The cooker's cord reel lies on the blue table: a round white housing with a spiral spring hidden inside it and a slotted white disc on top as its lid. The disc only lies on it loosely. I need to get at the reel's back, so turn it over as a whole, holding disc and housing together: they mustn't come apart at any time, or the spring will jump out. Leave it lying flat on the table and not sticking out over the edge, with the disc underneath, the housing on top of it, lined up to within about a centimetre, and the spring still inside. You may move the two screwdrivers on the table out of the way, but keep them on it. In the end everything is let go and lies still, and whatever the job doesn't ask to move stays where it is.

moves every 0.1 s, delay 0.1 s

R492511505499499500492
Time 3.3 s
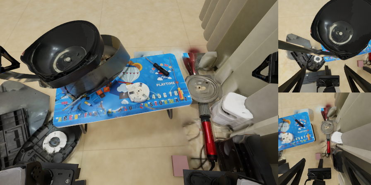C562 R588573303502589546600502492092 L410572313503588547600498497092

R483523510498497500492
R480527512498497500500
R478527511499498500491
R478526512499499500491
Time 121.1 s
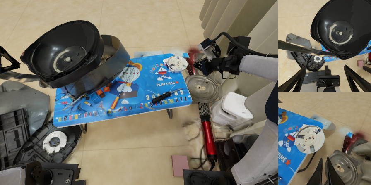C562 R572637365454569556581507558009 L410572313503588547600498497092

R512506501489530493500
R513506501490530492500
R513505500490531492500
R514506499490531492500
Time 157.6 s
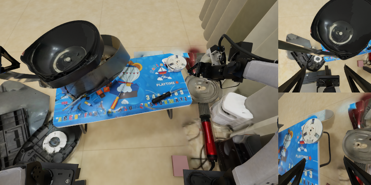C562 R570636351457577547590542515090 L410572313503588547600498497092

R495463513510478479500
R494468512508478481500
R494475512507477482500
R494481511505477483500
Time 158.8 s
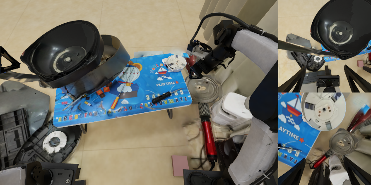C562 R570636350482598512575505566090 L410572313503588547600498497092

R485503517506493502500
R483496519506496503500
R481490521507497504500
R478486524508498505500
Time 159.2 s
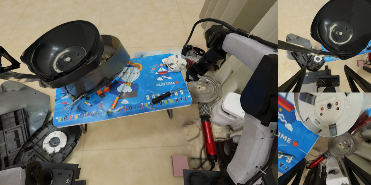C562 R568643353486598510571503571090 L410572313503588547600498497092

R480483520507498505500
R482482519507499505500
R484482518506500505500
R483483517506500505500
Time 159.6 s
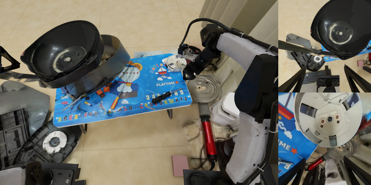C562 R566643356486598512570502572090 L410572313503588547600498497092

R482484516505500506500
R482484516505500506500
R483484516505500506500
R484482513505500506500
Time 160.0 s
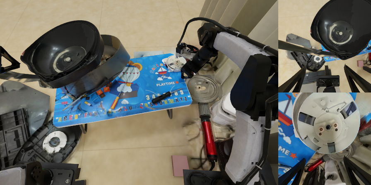C562 R564644358486598512570502572090 L410572313503588547600498497092

R486482511505499505500
R487481510506499505500
R488481510506499505500
R488481510505499506500
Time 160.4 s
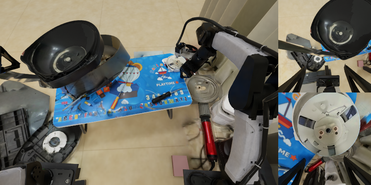C562 R563644359486598511570502572090 L410572313503588547600498497092

R488481510505499506500
R488481510506499506500
R488482509506499506500
R488482509505499506500
R488482508505500506500
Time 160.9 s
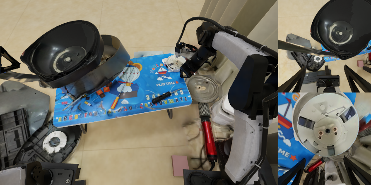C562 R563644359486598512570501572090 L410572313503588547600498497092

R488482509505499506500
R488482508505499506500
R488482508505499506500
R488482508505499506500
R500500500500500500500
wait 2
R497498500
R496496501
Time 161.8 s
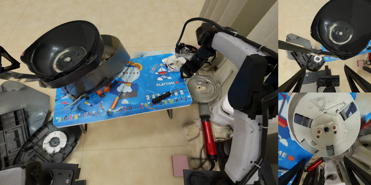C562 R564645359488599511570500571090 L410572313503588547600498497092

R496496501
R496489507504500502500
R496481514506500502500
R493479517507500504500
R490478519508501505500
R488482515506501506500
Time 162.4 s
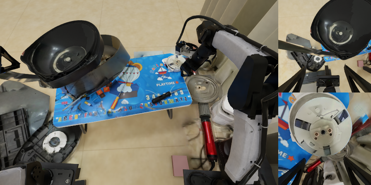C562 R564643361488598514570498571090 L410572313503588547600498497092

R487485513505501506500
R484488512504501507500
R483491510503501507500
R482493508502501508500
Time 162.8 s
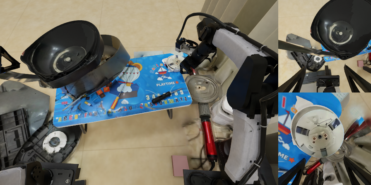C562 R563641364487598517571498570090 L410572313503588547600498497092

R483492507502500508500
R486490507503500507500
R488489507503500506500
R489489506503500505500
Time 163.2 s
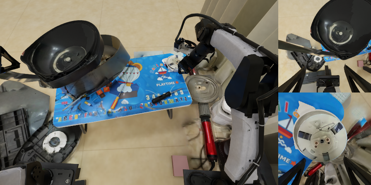C562 R561642364484597516572500569090 L410572313503588547600498497092

R490489507503500505500
R490489506503500505500
R490489507503499505500
R490489506503499504500
R490489506503499504500
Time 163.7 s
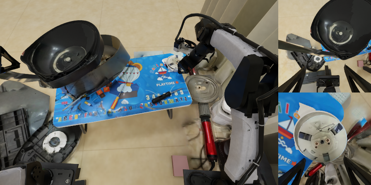C562 R561642364484597516572500569090 L410572313503588547600498497092

R491489506503499504500
R491489506503499504500
R491489506503499504500
R491489506503499504500
R492489506503499504500
R492491504502500504500
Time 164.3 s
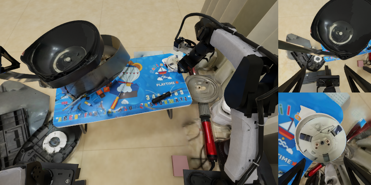C562 R560641365483597517572500569090 L410572313503588547600498497092

R495494502501500503500
R496495501
R497495502
R497496502
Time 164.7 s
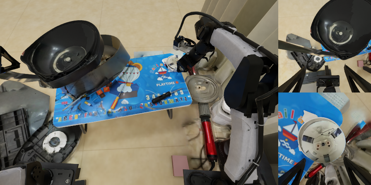C562 R559640365481597518572501570090 L410572313503588547600498497092

R497496502
R497496502
R497496502
R497496502
R497497501
R497497501
R498498501
R498498501
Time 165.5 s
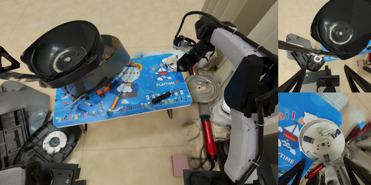C562 R559640366481596518572501569090 L410572313503588547600498497092

R498498501
R498498501
R498498501
R498498501
R499498501
R500498501
hold
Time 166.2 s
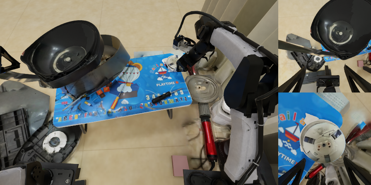C562 R558640366480596518572502569090 L410572313503588547600498497092

hold
R499501500
R497504500500499500500
R496504500
R496507500499499500500
R497510500
R499510500
R499507500
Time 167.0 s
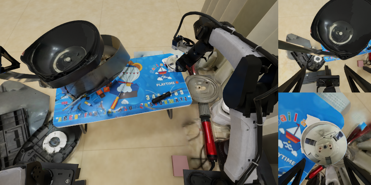C562 R557641366480596518571502570090 L410572313503588547600498497092

R499506498
R500506498
R500506498
R499506498
R500506498
R500506498
R499506498
R500506498
R500506498
R500506498
R500506498
R499509497498500499500
R499511497497500499500
R499511497497500499500
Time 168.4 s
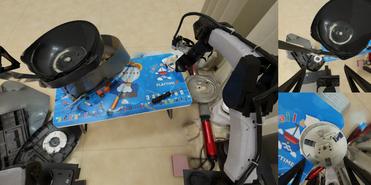C562 R557642366480596517571502570090 L410572313503588547600498497092

R500509497
R501504498
hold
R501501499
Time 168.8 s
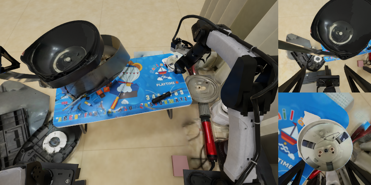C562 R557644366480597516571503570090 L410572313503588547600498497092

R501501499
hold
R501501499499500499495
R501501499499500499495
R501501499499500500495
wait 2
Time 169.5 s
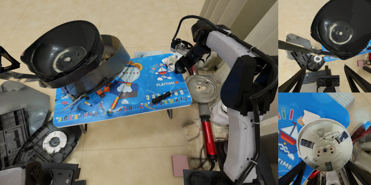C562 R557645365480597515571504570084 L410572313503588547600498497092

hold
hold
hold
hold
hold
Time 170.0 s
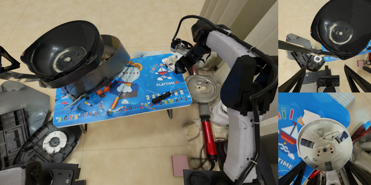C562 R557644365480597515571504570084 L410572313503588547600498497092

hold
hold
R500500500500500500495
R501500500500500500495
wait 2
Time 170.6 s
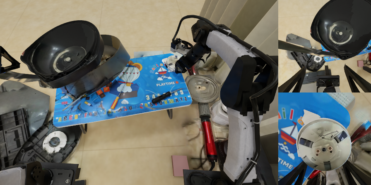C562 R557644365480597515571504570080 L410572313503588547600498497092

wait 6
R500500500500500500495
R500500500500500500495
R500500500500500500495
R500500500500500500509
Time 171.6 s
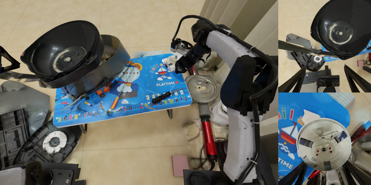C562 R557644365480597515571504570079 L410572313503588547600498497092

hold
hold
hold
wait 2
R500500500500500500514
